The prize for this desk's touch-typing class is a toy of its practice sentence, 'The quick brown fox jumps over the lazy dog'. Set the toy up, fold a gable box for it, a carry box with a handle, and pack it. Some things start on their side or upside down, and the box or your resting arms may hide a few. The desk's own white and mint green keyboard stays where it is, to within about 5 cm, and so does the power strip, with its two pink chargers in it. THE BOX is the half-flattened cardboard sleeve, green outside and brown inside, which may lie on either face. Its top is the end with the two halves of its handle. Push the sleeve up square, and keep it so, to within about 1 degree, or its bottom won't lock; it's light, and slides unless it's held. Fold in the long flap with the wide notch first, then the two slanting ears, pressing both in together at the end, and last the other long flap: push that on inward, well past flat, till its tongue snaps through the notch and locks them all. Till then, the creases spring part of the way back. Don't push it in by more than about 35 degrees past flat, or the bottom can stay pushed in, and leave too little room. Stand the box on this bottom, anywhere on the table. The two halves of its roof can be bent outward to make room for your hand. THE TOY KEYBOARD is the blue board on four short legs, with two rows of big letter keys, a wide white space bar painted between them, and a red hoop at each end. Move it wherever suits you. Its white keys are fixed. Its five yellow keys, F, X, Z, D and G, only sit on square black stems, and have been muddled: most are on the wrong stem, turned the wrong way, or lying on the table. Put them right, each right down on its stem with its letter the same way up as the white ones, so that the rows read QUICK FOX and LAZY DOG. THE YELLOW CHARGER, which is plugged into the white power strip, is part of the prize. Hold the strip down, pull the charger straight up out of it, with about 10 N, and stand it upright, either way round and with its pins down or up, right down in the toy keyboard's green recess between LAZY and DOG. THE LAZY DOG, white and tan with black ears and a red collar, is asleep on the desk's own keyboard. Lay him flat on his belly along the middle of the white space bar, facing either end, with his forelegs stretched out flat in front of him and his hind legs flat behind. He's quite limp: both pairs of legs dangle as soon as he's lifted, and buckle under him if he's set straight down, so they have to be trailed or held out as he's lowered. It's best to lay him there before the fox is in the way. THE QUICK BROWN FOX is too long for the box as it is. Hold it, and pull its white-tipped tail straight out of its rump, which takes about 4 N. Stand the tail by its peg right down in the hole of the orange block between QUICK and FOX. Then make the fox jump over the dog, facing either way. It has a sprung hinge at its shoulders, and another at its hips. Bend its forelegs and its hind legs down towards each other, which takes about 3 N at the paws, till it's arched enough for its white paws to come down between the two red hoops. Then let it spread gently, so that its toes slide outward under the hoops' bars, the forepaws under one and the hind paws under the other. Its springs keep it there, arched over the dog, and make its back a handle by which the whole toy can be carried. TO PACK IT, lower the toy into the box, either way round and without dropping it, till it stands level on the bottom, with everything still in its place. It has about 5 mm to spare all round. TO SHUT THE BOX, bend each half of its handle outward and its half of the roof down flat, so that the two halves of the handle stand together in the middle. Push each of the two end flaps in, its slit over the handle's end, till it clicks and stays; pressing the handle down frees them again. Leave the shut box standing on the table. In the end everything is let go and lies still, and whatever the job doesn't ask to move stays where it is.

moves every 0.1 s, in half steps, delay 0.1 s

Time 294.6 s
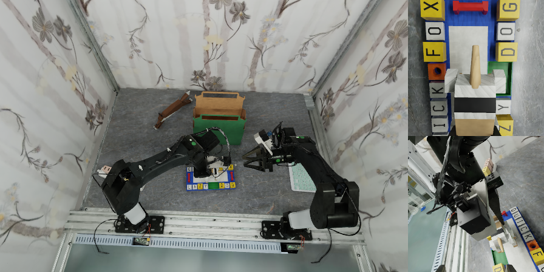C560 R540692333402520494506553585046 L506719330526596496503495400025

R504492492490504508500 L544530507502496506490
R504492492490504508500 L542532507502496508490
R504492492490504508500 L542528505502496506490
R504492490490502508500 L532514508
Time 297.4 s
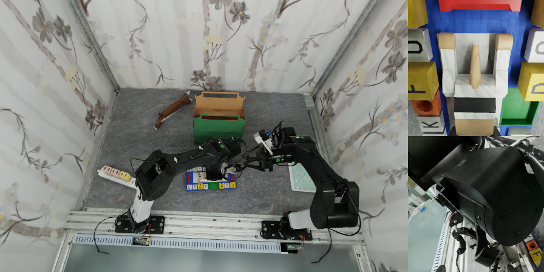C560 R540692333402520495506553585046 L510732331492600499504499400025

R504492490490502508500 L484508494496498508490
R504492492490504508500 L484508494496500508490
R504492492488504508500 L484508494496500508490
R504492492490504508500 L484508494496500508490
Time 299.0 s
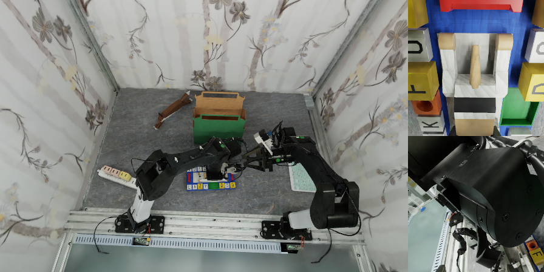C560 R540692333402520494506553585046 L510732331492600498504499400025

R504492492490504508500 L486508492496500506490
R504492492488504508500 L486506494498500506490
R504492492488504508500 L486506494498500506490
R504492492490504508500 L486506494496500506490
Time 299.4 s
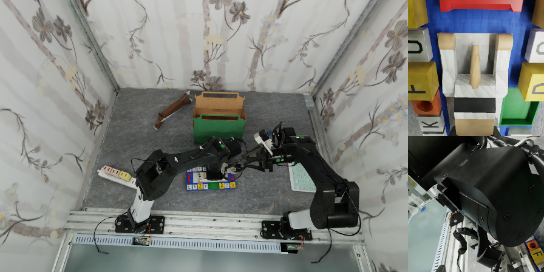C560 R540692333402520494506553585046 L510732331492600498504499400025

R504492492490504508500 L486506492496500506490
R504492492490504508500 L486506492496500506490
R504492492490502508500 L488506492498500506490
R504492490490502508500 L486506494498500506490
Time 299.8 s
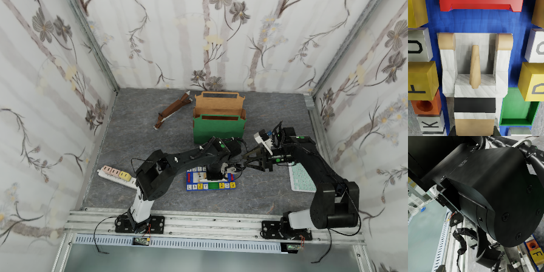C560 R540692333402520495506553584046 L510732331492600498504499400025

R504492490490502508500 L484504492496500506490
R504492492490504508500 L480500492496498506490
R504492492490504508500 L480502492496498506490
R504492492490504508500 L482504492498498506490
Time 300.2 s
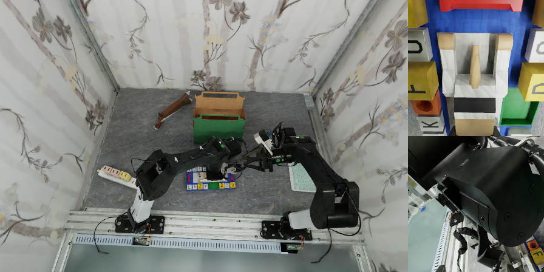C560 R540692333402520494506553585046 L510732331492600498504499400025

R504492492490504508500 L482504490498500506490
R504492492490502508500 L482504490496500506490
R504492490490502508500 L482508492496498506490
R504492490490502508500 L482512490496498506490
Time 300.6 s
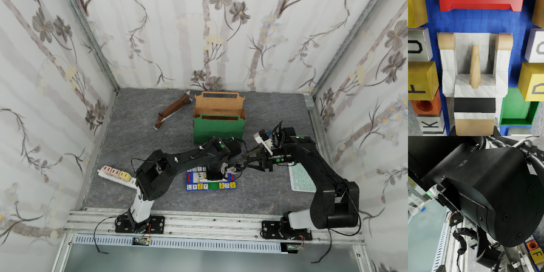C560 R540692333402520494506553585046 L510732331492600498504499400025

R504492492490504508500 L482512490498500506490
R504492494490504508500 L482512490498500506490
R504492494490504508500 L482512490496500506490
R504492492490504508500 L482512492496498506490
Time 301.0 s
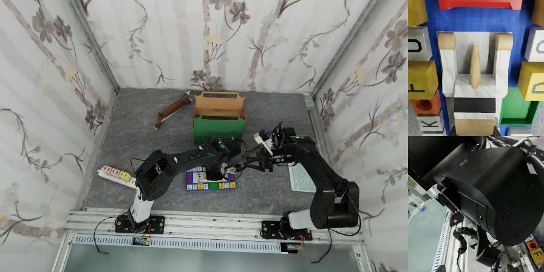C560 R540692333402520494506553585046 L510732331492600498504499400025

R504492492490504508500 L482512492496498506490
R504492492490502508500 L484512490496500506490
R504492490490502508500 L484512490496500506490
R504492490490502508500 L484512490496500506490
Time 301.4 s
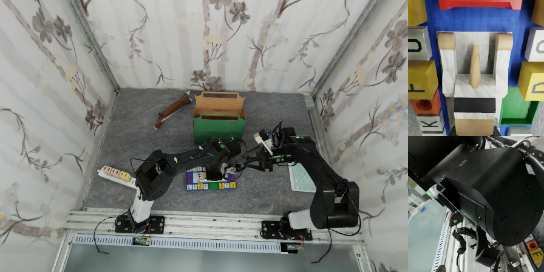C560 R540692333402520494506553585046 L510732331492600498504499400025

R504492492490504508500 L484512490496500506490
R504492494490504508500 L484512490496500506490
R504492494490504508500 L484512490496500506490
R504492492490504508500 L482512492496500506490
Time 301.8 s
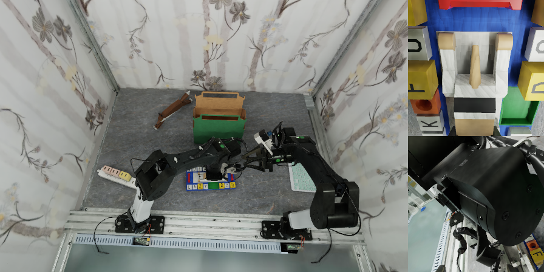C560 R540692333402520494506553585046 L510732331492600498504499400025

R504492492490504508500 L482512492496498506490
R504492492490502508500 L484512492496500506490
R504492490490502508500 L484512490496500506490
R504492490490502508500 L484512490496500506490
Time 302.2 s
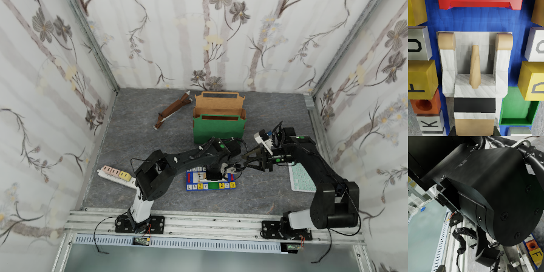C560 R540692333402520494506553585046 L510732331492600498504499400025

R504492492490504508500 L484512490496500506490
R504492492488504508500 L484512490496500506490
R504492494488504508500 L484512490496500506490
R504492492490504508500 L484512492496500506490
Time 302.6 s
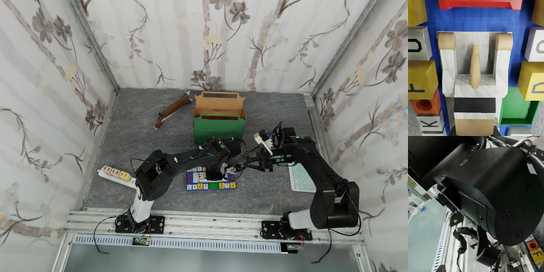C560 R540692333402520494506553585046 L510732331492600498504499400025

R504492492490504508500 L482512492496500506490
R504492492490504508500 L484512492496500506490
R504492492490502508500 L484512490496500506490
R504492490490502508500 L484512490498500506490
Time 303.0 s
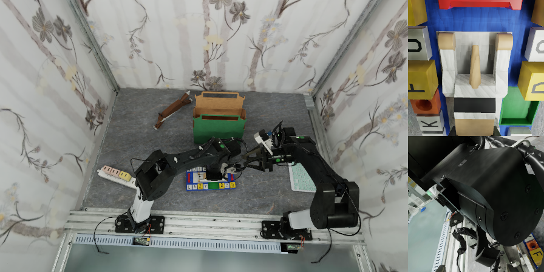C560 R540692333402520495506553584046 L510732331492600498504499400025

R504492490490502508500 L484512490498500506490
R504492492490504508500 L484512492496500506490
R504492492490504508500 L482512492496498506490
R504492494490504508500 L484512492496498506490
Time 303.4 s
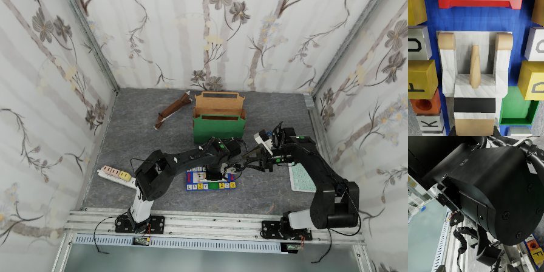C560 R540692333402520494506553585046 L510732331492600499504499400025

R504492492490504508500 L484512490496500506490
R504492492490504508500 L484512490496500506490
R504492492490502508500 L484506492496498506490
R504492490490502508500 L482500492496498506490
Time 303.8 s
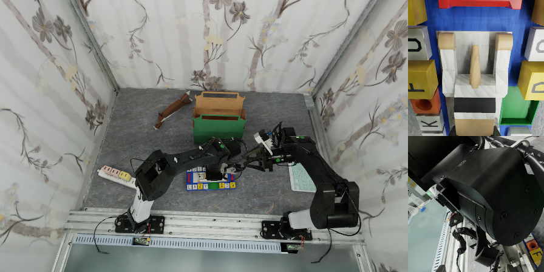C560 R540692333402520495506553584046 L510732331492600499504499400025

R504492490490502508500 L484502492496498506490
R504492492490504508500 L484504492496498506490
R504492492490504508500 L484504492496498506490
R504492492490504508500 L484504492496498506490
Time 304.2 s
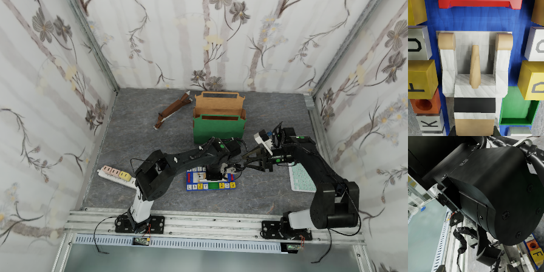C560 R540692333402520494506553585046 L510732331492600499504499400025

R504492492490504508500 L484508492496498506490
R504492492490502508500 L484512492496498506490
R504492490490502508500 L484512492496498506490
R504492490490502508500 L484512492496500506490
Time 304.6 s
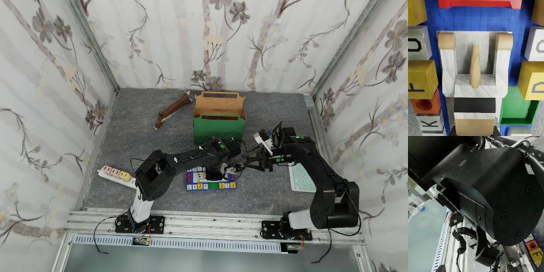C560 R540692333402520494506553585046 L510732331492600499504499400025

R504492492490504508500 L484512492498498506490
R504492494488504508500 L484512492498498506490
R504492494488504508500 L484512492496498506490
R504492492490504508500 L484512492496498506490
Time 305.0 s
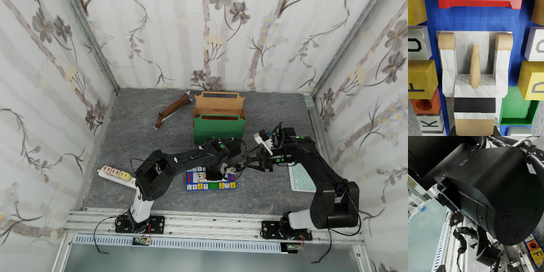C560 R540692333402520494506553585046 L510732331492600499504499400025

R504492492490504508500 L484512492496498506490
R504492492490504508500 L484512492496498506490
R504492492490502508500 L484512492496498506490
R504492490490502508500 L484512492496498506490
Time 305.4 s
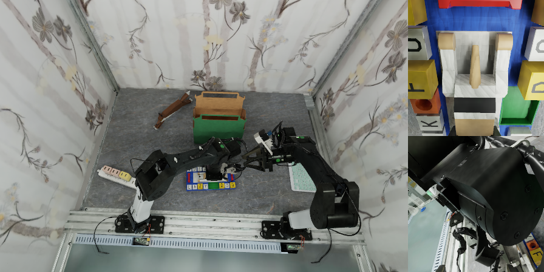C560 R540692333402520495506553584046 L510732331492600499504499400025

R504492490490502508500 L484512492496498506490
R504492492490504508500 L484512492496500506490
R504492494490504508500 L484512492496498506490
R504492494490504508500 L484512492496498506490
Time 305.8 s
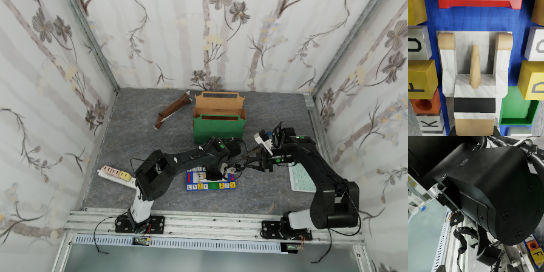C560 R540692333402520494506553585046 L510732331492600499504499400025

R504492492490504508500 L484512492496498506490
R504492492490504508500 L484512492496498506490
R504492492490504508500 L484512492496498506490
R504492490490502508500 L484512492496500506490
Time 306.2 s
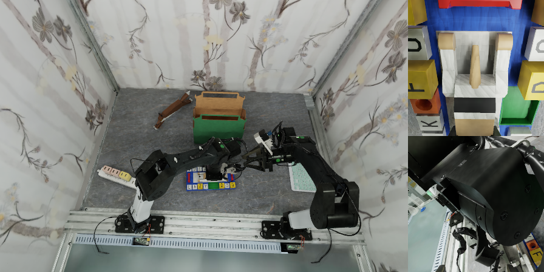C560 R540692333402520495506553584046 L510732331492600499504499400025

R504492490490502508500 L484512492496500506490
R504492490490502508500 L484512492496498506490
R504492492490504508500 L484512492498498506490
R504492492490504508500 L484512492498498506490
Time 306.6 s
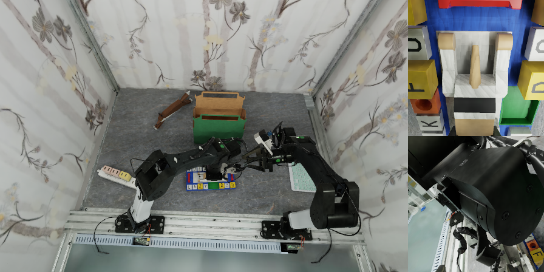C560 R540692333402520494506553585046 L510732331492600499504499400025

R504492492490504508500 L484512492496500506490
R504492492490504508500 L484512492496498506490
R504492492490502508500 L484512492496498506490
R504492490490502508500 L484506492496498506490
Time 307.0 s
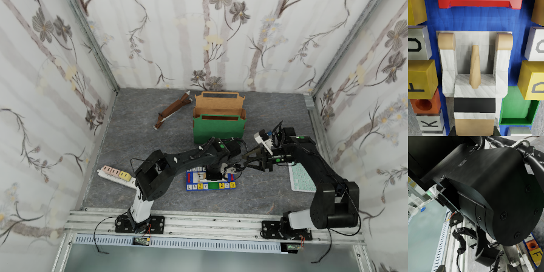C560 R540692333402520495506553585046 L510732331492600499504499400025

R504492490490502508500 L482500492496498506490
R504492492490504508500 L482502492496498506490
R504492492490504508500 L482504494496498506490
R504492492490504508500 L482504494496498506490
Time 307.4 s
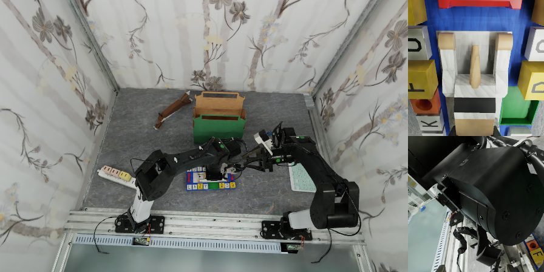C560 R540692333402520494506553585046 L510732331492600499504499400025

R504492492490504508500 L482504492496498506490
R504492492490504508500 L482508494496498506490
R504492492490502508500 L482512494496498506490
R504492490490502508500 L482512494496498506490
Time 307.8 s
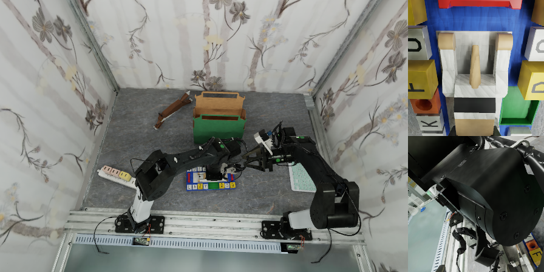C560 R540692333402520495506553585046 L510732331492600499504499400025

R504492490490502508500 L482512494496498506490
R504492492490504508500 L482512494496498506490
R504492492488504508500 L482512494496498506490
R504492492488504508500 L482512494496498506490
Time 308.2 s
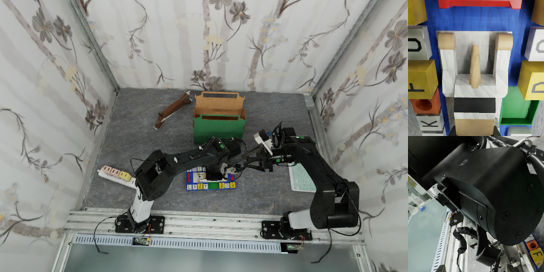C560 R540692333402520494506553585046 L510732331492600499504499400025

R504492492490504508500 L482512494496498506490
R504492492490504508500 L482512494496498506490
R504492492490502508500 L482512494498498506490
R504492490490502508500 L482512494498498506490
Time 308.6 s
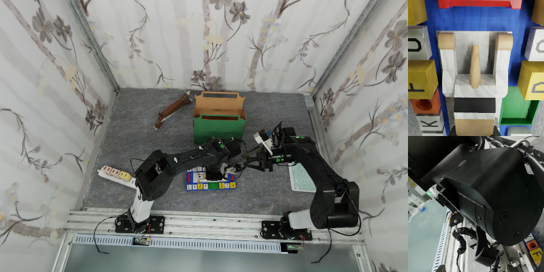C560 R540692333402520495506553584046 L510732331492600499504499400025

R504492490490502508500 L482512494496498506490
R504492492490504508500 L484512492496498506490
R504492492490504508500 L484512492496498506490
R504492492490504508500 L484512492496498506490
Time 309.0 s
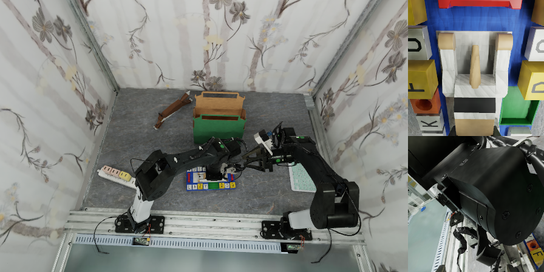C560 R540692333402520494506553585046 L509732331492600499504499400025

R504492492490504508500 L484512494496498506490
R504492492490502508500 L482512494496498506490
R504492492490502508500 L482512494496498506490
R504492490490502508500 L482512492496498506490
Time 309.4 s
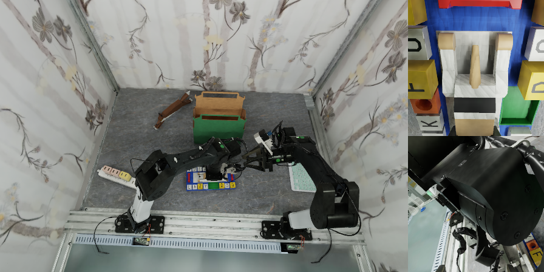C560 R540692333402520494506553585046 L509732331492600499504499400025

R504492492490504508500 L482512492496498506490
R504492494490504508500 L482512494496498506490
R504492494490504508500 L482512494496498506490
R504492492490504508500 L482512494496498506490
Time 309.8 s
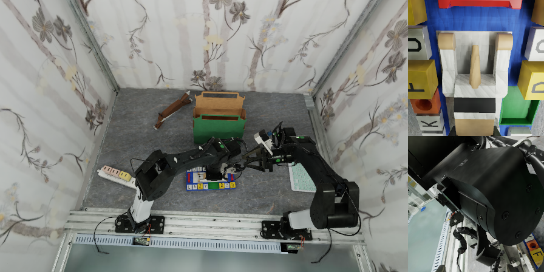C560 R540692333402520494506553585046 L509732331492600499504499400025

R504492492490504508500 L482512494496498506490
R504492492490504508500 L482512494496498506490
R504492492490502508500 L482512494496498506490
R504492490490502508500 L482512494496498506490
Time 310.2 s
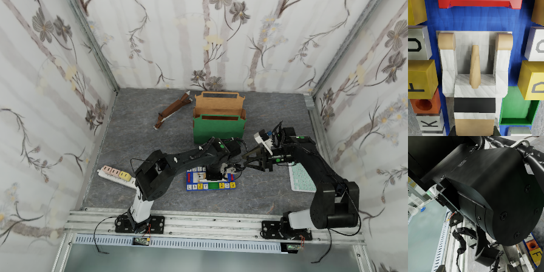C560 R540692333402520495506553585046 L509732331492600499504499400025

R504492490490502508500 L486506494496498506490
R504492492490504508500 L488502496496498506490
R504492492490504508500 L490496498496498506490
R504492492490504508500 L492490500498498506490
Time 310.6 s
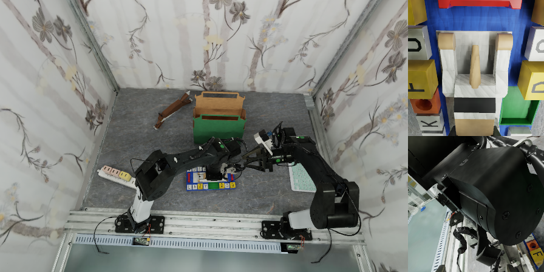C560 R540692333402520494506553585046 L509732331492600498504499400025

R504492492490504508500 L494490502498498506490
R504492492490502508500 L496492502
R504492490490502508500 L496494504
R504492490490502508500 L492494504
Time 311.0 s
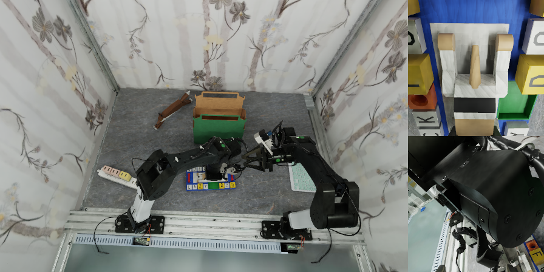C560 R540692333402520494506553585046 L508732331489599497504497400025

R504492492488504508500 L490496504
R504492494488504508500 L486496504
R504492494488504508500 L486496504
R504492492490504508500 L486496504
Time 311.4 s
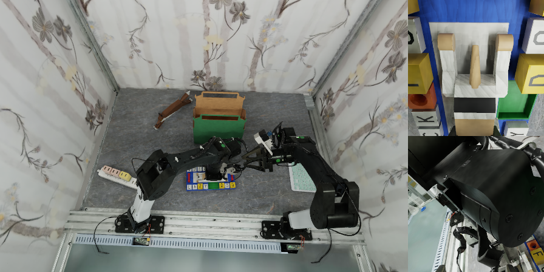C560 R540692333402520494506553585046 L508732331489599497504497400025

R504492492490504508500 L488500504
R504492492490504508500 L488506504
R504492492490504508500 L488506504
R504492492490502508500 L488504504
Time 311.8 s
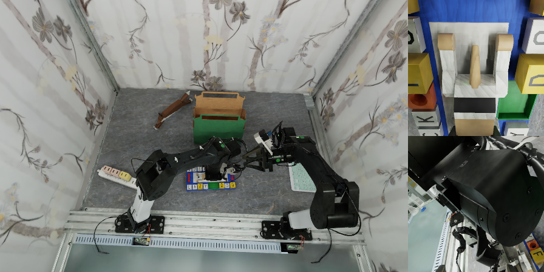C560 R540692333402520494506553584046 L508732331490599497504497400025

R504492492492502508500 L488504504
R504492492490502508500 L488504504
R504492492490504508500 L488504504
R504492492490504508500 L488504504
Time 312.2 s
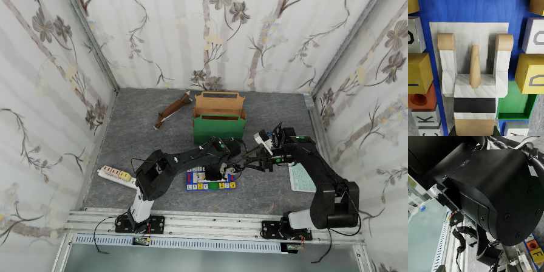C560 R540692333402520494506553585046 L508732331490599497504498400025

R504492492490504508500 L488504504
R504492492490504508500 L488504504
R504492492490502508500 L488504504
R504492490490502508500 L488504504
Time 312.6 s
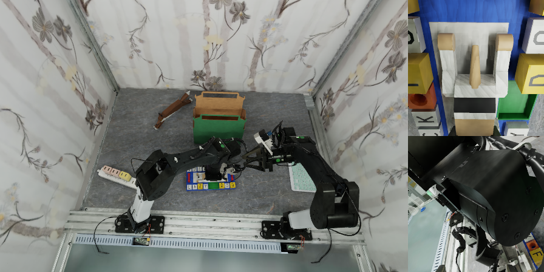C560 R540692333402520495506553585046 L508732331490599497504498400025

R504492490490502508500 L488504504
R504492492490504508500 L488504504
R504492494488504508500 L488504504
R504492494488504508500 L488504504
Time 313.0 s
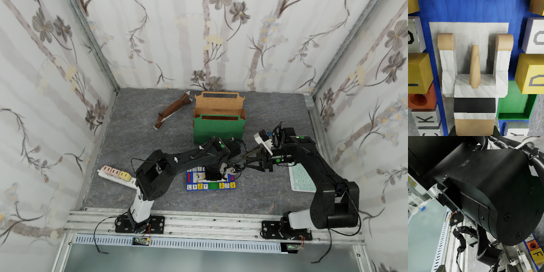C560 R540692333402520494506553585046 L508732331490599497504498400025

R504492492490504508500 L488504504
R504492492490504508500 L488504504
R504492492490504508500 L488504504
R504492492490502508500 L488504504
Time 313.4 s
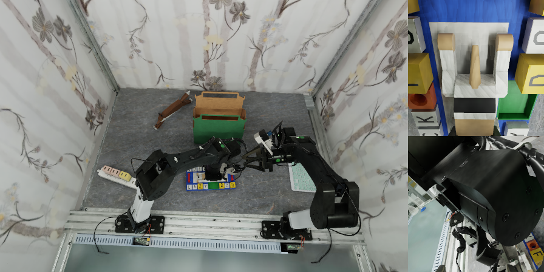C560 R540692333402520494506553584046 L508732331490599497504498400025

R504492492490502508500 L488504504
R504492490490502508500 L488504504
R504492492490504508500 L488504504
R504492494490504508500 L488504504
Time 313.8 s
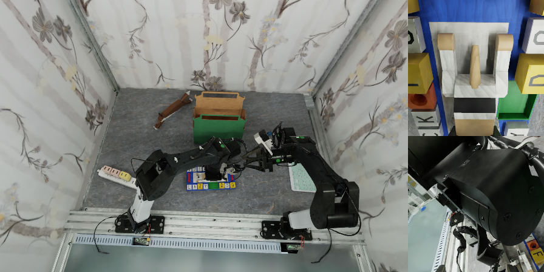C560 R540692333402520494506553585046 L508732331490599497504498400025

R504492494490504508500 L488504504
R504492492490504508500 L488504504
R504492492490504508500 L488504504
R504492492490504508500 L488502506
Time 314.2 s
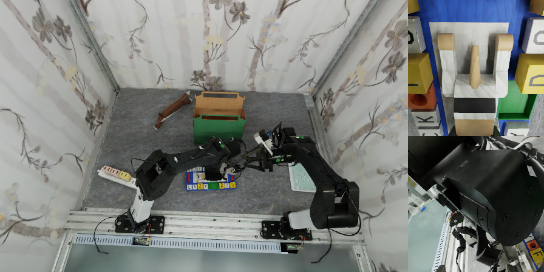C560 R540692333402520494506553585046 L508732331490599497504498400025

R504492492490502508500 L488498506
R504492490490502508500 L488496508
R504492490490502508500 L488492510
R504492492490504508500 L488492510
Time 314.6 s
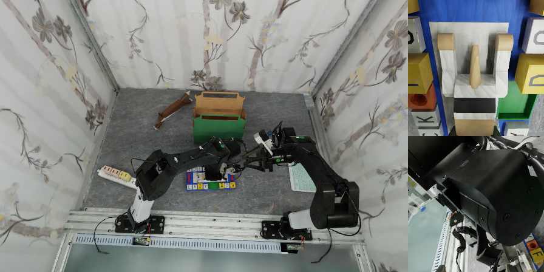C560 R540692333402520494506553585046 L508732331490599497504497400025

R504492492490504508500 L488492510
R504492492490504508500 L488492508
R504492492490504508500 L488492508
R504492492490502508500 L490492508
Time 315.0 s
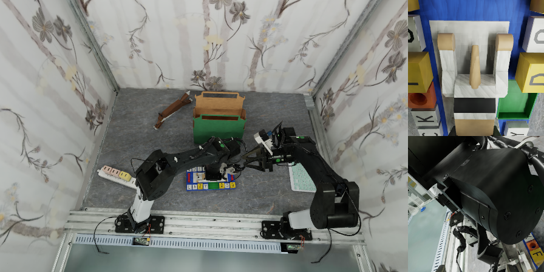C560 R540692333402520495506553585046 L508732331490599497505497400025

R504492492490502508500 L490492508
R504492490490502508500 L490492508
R504492492490504508500 L490492508
R504492494490504508500 L490492508
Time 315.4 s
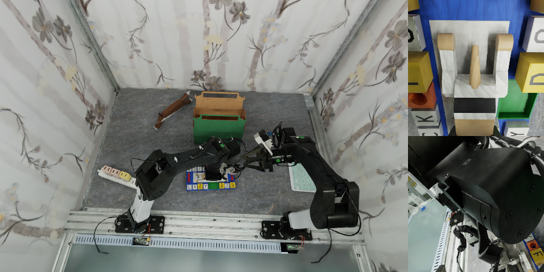C560 R540692333402520494506553585046 L508732331490599496505497400025

R504492494488504508500 L490492508
R504492492490504508500 L490494508
R504492492490504508500 L490494508
R504492492490504508500 L490494508
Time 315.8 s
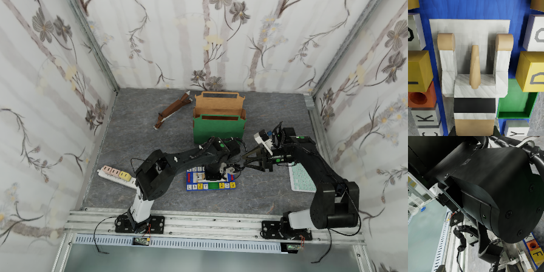C560 R540692333402520494506553585046 L508732331490599496505497400025

R504492492490502508500 L492494508
R504492490490502508500 L492494508
R504492490490502508500 L492494508
R504492492490504508500 L492492508
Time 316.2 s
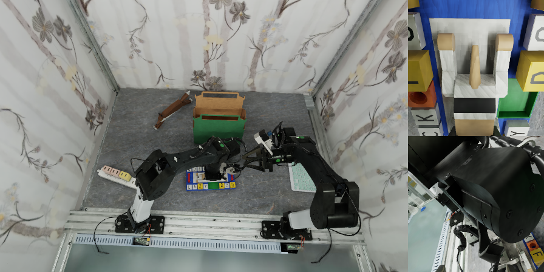C560 R540692333402520494506553585046 L508732331489599496505497400025

R504492492490504508500 L492492508
R504492494490504508500 L492492508
R504492492490504508500 L492492508
R504492492490504508500 L492494508
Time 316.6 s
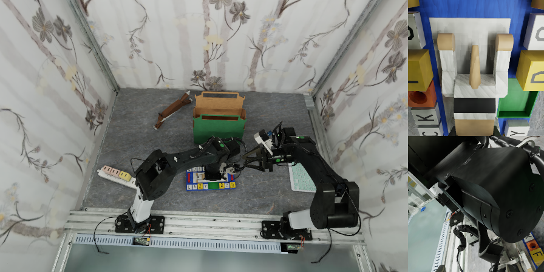C560 R540692333402520494506553585046 L508732331489599496505497400025

R504492492490502508500 L492494508
R504492490490502508500 L492494508
R504492490490502508500 L494494508
R504492492490504508500 L492494508
